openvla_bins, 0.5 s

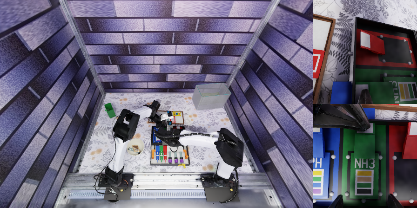R 90 240 874, 2 19 98, 100 -2 -1, 55. L 82 172 952, 73 58 36, -1 54 -84, 0. Camera 886, 0 -65 -76

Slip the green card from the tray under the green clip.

128 128 128 128 128 128 147 124 122 121 128 128 129 0
